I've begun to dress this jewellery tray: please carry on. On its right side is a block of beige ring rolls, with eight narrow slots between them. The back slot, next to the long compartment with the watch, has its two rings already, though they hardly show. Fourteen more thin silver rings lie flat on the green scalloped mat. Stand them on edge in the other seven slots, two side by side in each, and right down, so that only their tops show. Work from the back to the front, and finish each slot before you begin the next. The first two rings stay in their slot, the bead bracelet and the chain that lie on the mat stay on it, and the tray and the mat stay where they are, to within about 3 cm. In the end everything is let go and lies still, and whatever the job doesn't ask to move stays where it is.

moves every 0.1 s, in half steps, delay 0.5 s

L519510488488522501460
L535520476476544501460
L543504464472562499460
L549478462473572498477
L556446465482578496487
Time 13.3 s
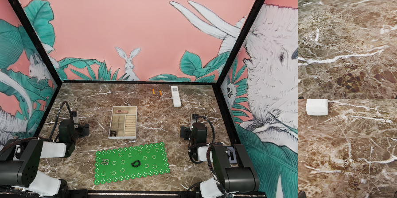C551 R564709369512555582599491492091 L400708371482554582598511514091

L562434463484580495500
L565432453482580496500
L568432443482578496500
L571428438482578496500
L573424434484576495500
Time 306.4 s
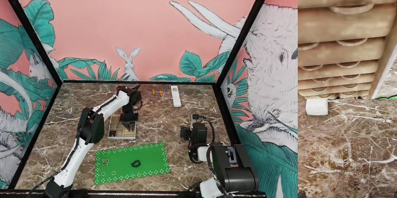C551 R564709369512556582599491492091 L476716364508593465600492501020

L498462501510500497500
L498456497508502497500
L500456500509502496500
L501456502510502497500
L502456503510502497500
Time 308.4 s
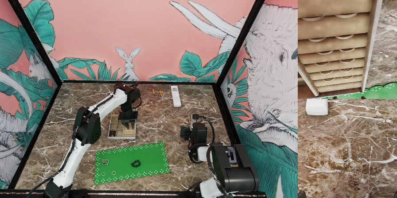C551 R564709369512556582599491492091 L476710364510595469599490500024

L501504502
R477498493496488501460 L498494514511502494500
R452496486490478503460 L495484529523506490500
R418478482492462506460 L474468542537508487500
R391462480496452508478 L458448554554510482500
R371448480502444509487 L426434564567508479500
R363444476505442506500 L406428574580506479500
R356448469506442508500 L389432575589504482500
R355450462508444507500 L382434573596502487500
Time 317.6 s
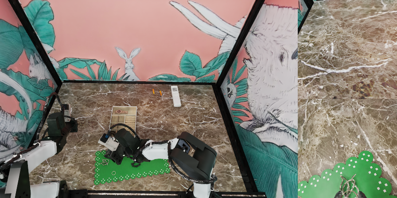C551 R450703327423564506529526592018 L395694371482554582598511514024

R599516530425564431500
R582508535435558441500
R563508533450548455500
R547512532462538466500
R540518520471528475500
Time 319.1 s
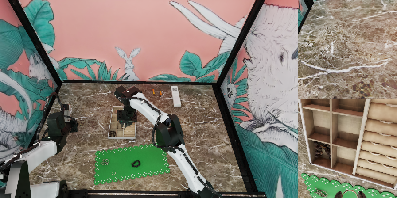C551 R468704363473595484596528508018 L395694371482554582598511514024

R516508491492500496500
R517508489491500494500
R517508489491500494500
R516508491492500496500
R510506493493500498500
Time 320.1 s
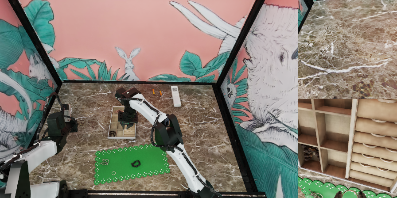C551 R470707363476595481597525506018 L395694371482554582598511514024

hold
hold
R501506502500502500500
R507514502498502497500
R507520502
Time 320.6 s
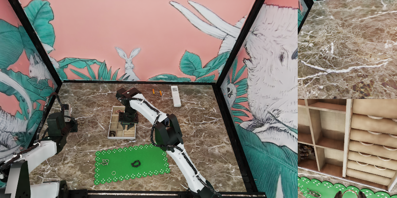C551 R471708362477595479597525506018 L395694371482554582598511514024

R506522501
R504522499498502497500
R503522500498500497500
R501516502
R501514502
R500506503
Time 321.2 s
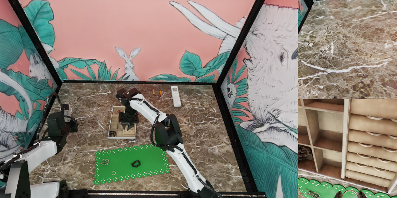C551 R471709362477595478597524506018 L395694371482554582598511514024

R500504503
R500504503
R500504503
R500502503
hold
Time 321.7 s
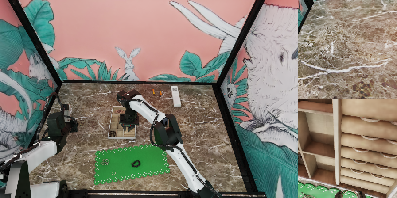C551 R472712361479595476597523505018 L395694371482554582598511514024

hold
hold
hold
hold
hold
R504512499498502497500
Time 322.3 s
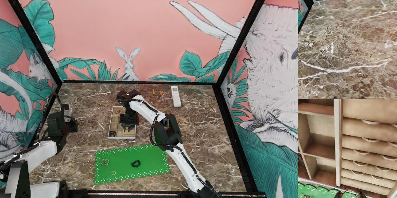C551 R471712361479595476597523505018 L395694371482554582598511514024

R505524496495502494500
R505528496494500495500
R505528496494500495500
R503514498
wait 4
R502504499
R502506499
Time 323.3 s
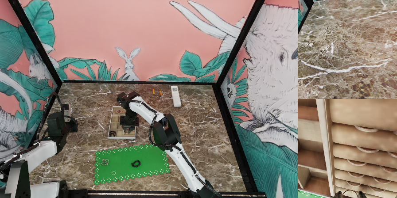C551 R472716361480594474598521505018 L395694371482554582598511514024

R502506499
R502506499
R502506499
R502506499
R502506499
R502506499
R502506499
R502506499
R502506499
R502506499
R502506499
R502506499
R502506499
R502502496498500497500
R504498495
R504498495
R505498496
R503498498
R502500499
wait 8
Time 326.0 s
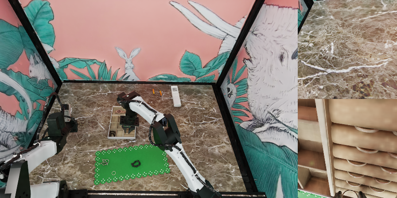C551 R472716361480594473598522504018 L395694371482554582598511514024

R502496499
R502492499
R502494499
R502496499
hold
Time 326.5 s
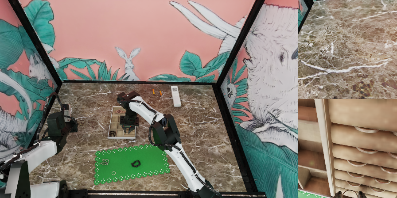C551 R472716361481594473598521504018 L395694371482554582598511514024

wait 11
R503498498
R504498495
R504498495
R502496496499500498500
R500496500
R498496501500502500500
R498496501
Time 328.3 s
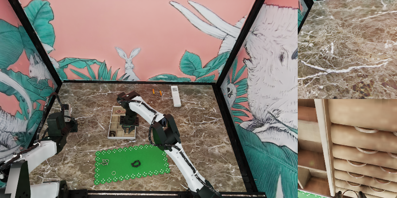C551 R472716360481594473598521504018 L395694371482554582598511514024

R498496501
R498496501
R498496501
R498496501
hold
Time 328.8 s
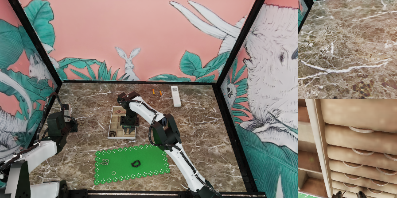C551 R472717360481594472598520504018 L395694371482554582598511514024

R498496501
R497496500
R497496500
R498496501
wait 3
R498496501501498502514
R497494502501498502506
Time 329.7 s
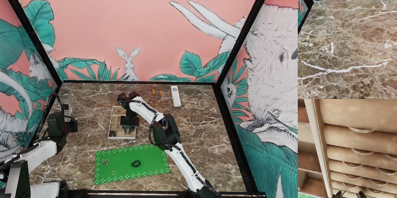C551 R472717360481594472598520503018 L395694371482554582598511514024

R500490503
R501490504503500500500
R497478510506500505500
R496468511508500507500
R496460505508500507500
R496454501509498508500
R496454501509498508500
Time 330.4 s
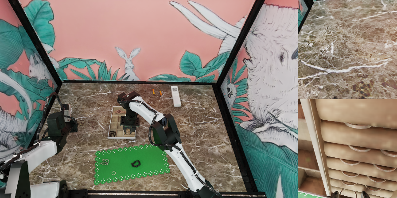C551 R473717360482594472598519503024 L395694371482554582598511514024

R494456505509498508500
R490462510509500508500
R488466511509500508500
R488466511509500508500
R488466511510500510500
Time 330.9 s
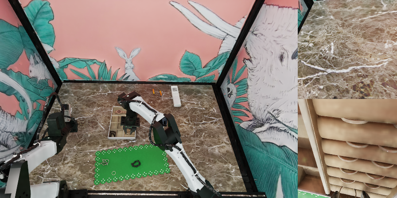C551 R474716359483594471598519503024 L395694371482554582598511514024

R488466511509500508500
R490472510509500508500
R492488506504500505500
R494500505
R497506502
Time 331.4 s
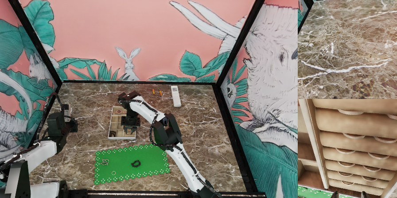C551 R474715359483594472598518503024 L395694371482554582598511514024

R496506501
R497510500
R499510498
R499510498
R500512497
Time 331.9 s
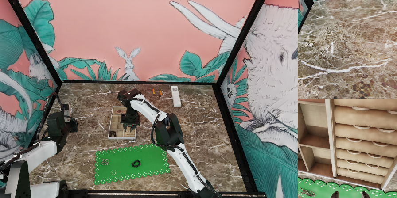C551 R474710360480595475598521504024 L395694371482554582598511514024

R500512497
R500512497
R502512496
R500508497
hold
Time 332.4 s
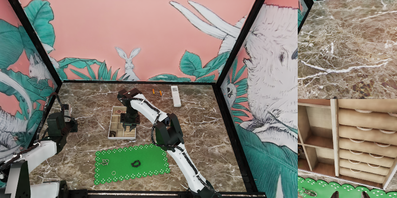C551 R473709360479595476597522504024 L395694371482554582598511514024

hold
hold
hold
hold
R490490507512496506505
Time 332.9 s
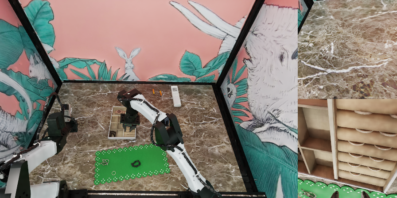C551 R473711360480595475598522504024 L395694371482554582598511514024

R482482516523492510505
R476470511538484517500
R464444509553476523500
R455420494570468532500
R444410490581462537500
R449418476585462539500
R448424474588462543500
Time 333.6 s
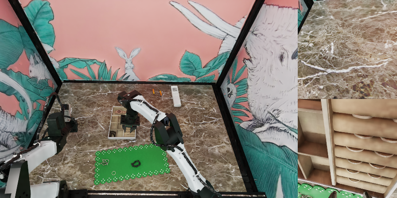C551 R473714360480595475598522505028 L395694371482554582598511514024

R453430468587464545500
R453426468586466547500
R450422468587470552500
R452418464585472556500
R454418460582474558500
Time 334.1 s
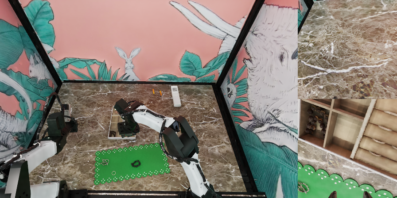C551 R470707349470596498590529532028 L395694371482554582598511514024

R454414460580476559500
R456412458576480560500
R459410453573482563500
R464414449567484562500
R467414447562486561500
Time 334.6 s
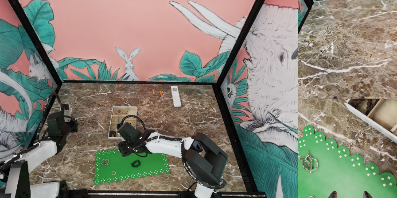C551 R469704332450583523573527563028 L395694371482554582598511514024

R471424449552488556500
R475430451544490552500
R483452458536492541500
R489472463529494531500
R493478475521496524500
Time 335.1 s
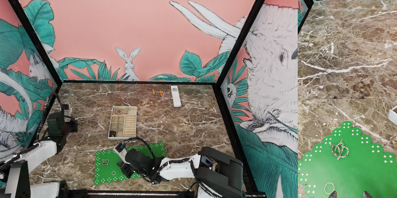C551 R466704315428561534553516583028 L395694371482554582598511514024

R494480482516500521500
R495480494511502517500
R498484497508502514500
R494488515508508511500
R488492527507510510500
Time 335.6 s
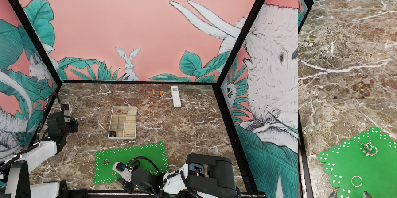C551 R465706302417546532539506592028 L395694371482554582598511514024

R484488532507512510500
R478476534507512515500
R480462530506512518500
R485462524506510518500
R486458518507508520500
